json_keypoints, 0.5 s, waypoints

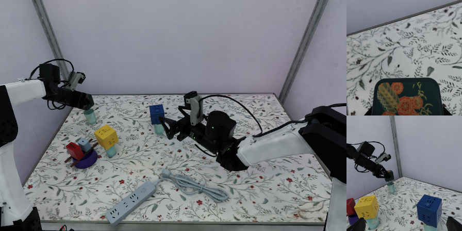R 341 25 223, 67 74 7, 74 -66 -13, 93. L 538 426 130, 66 -23 -71, -33 -95 0, 58. Camera -162 1 650, 76 3 -65, 2 -100 -2
{"right": {"points": [260.4, -63.7, 215.1, 299.9, 61.9, 230.5, 382.8, -12.8, 215.5]}, "left": {"points": [458.3, 453.2, 215.5, 525.4, 389.0, 130.2, 550.7, 462.4, 130.2]}}

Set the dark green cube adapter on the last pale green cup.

{"right": {"points": [260.4, -63.7, 215.1, 299.6, 62.2, 230.6, 383.1, -13.1, 215.5]}, "left": {"points": [458.5, 453.8, 190.5, 528.6, 396.8, 105.8, 549.0, 454.4, 106.0]}}
